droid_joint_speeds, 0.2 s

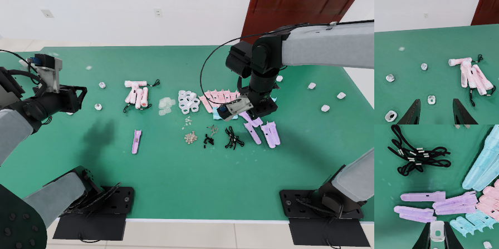R joints 37 100 72 -66 8 -70, 249 -153 78, 3 -16 -99, 96 29 -1, 18. L joints 36 57 26 -4 38 23, 292 398 146, 88 -11 -45, -12 -99 0, 43. Camera -68 43 522, 53 3 -85, 2 -100 -2

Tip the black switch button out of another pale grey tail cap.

[-0.52, -0.18, -0.17, 0.11, -0.39, 0.05, 0.83, 0.00, 0.00, 0.00, 0.00, 0.00, 0.00, 0.53]
